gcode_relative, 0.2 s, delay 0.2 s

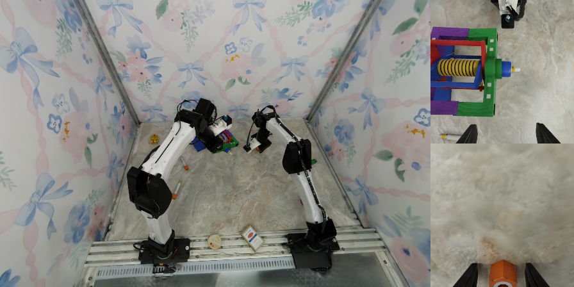R 495 -176 15, 0 0 -100, 87 49 0, 43. L 359 81 249, 26 -42 -87, -85 -52 0, 54. Camera -123 113 859, 62 -3 -78, -5 -100 1

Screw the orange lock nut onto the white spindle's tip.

T1 G91 G1 X-0.4 Y0.4 Z-1.1 A0.1 B0.1 C-0.2 S39.5
